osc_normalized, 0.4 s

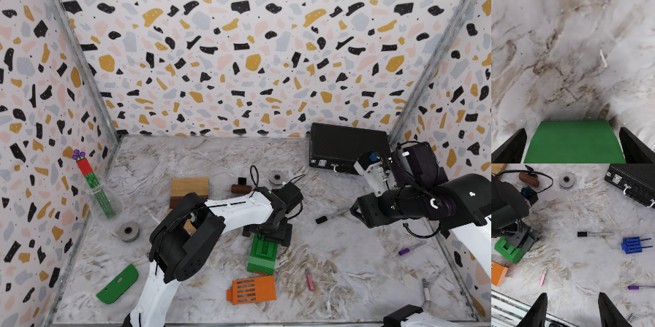R 231 -209 286, 49 19 -85, 37 -93 0, 50. L 297 -11 23, 25 -7 -97, -25 -97 0, 95. Camera -136 88 848, 66 -4 -75, -2 -100 3

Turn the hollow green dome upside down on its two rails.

[0.000, 0.000, 0.000, 0.000, 0.000, 0.000, -0.01, 0.005, -0.001, -0.001, -0.005, -0.003, -0.004, -0.88]
